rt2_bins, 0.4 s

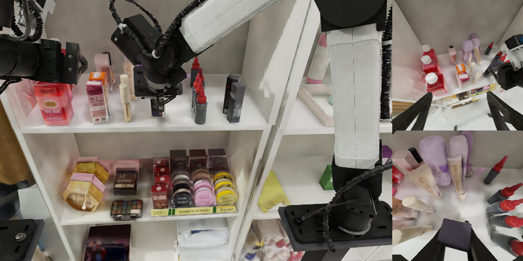R 348 16 86, 77 5 -63, 7 -100 0, 30. L 262 198 191, 87 -22 -44, -25 -97 0, 94. Camera -257 2 420, 79 -12 -61, -10 -99 5

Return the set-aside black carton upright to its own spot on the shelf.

0 128 128 126 127 127 128 187 128 128 128 128 128 128 0
